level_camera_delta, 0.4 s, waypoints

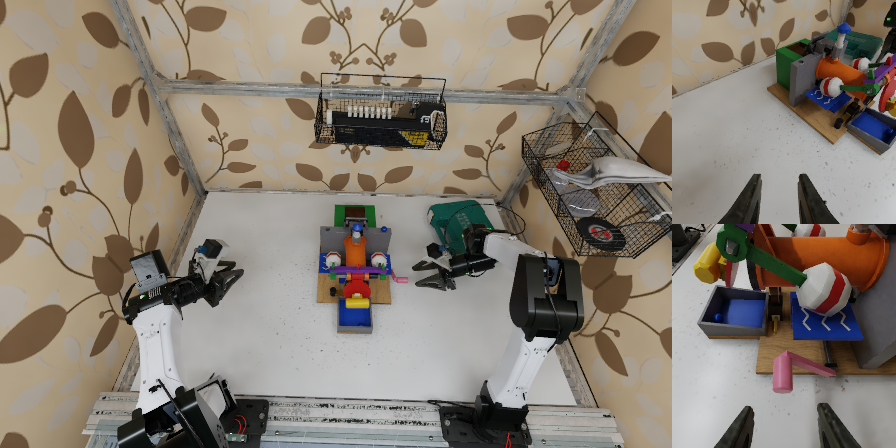R 241 781 463, -87 50 1, 1 0 100, 46. L -234 663 407, 61 41 68, 74 2 -67, 29. Camera 879, 1 77 64, 100 -1 0

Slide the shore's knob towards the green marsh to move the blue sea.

R463522498500501501501 L500500500500500500501
